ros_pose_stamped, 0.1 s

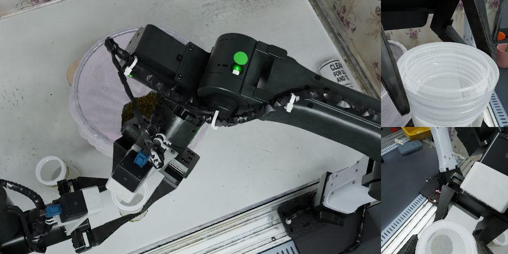R 119 55 337, -42 74 -52, 81 56 14, 50. L 120 70 278, 1 -98 -20, -100 0 -5, 49. Camera 13 9 835, 31 -12 -94, -35 -94 0
right_pose: {position: {x: 0.1189, y: 0.0550, z: 0.3366}, orientation: {x: -0.373, y: -0.788, z: -0.282, w: 0.401}}
right_gripper: {position: 0.0501}
left_pose: {position: {x: 0.1200, y: 0.0702, z: 0.2777}, orientation: {x: 0.535, y: -0.560, z: 0.461, w: 0.434}}
left_gripper: {position: 0.0489}

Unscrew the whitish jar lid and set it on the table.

right_pose: {position: {x: 0.1112, y: 0.0455, z: 0.3440}, orientation: {x: -0.382, y: -0.786, z: -0.247, w: 0.418}}
right_gripper: {position: 0.0090}
left_pose: {position: {x: 0.1200, y: 0.0702, z: 0.2778}, orientation: {x: 0.535, y: -0.560, z: 0.460, w: 0.434}}
left_gripper: {position: 0.0072}
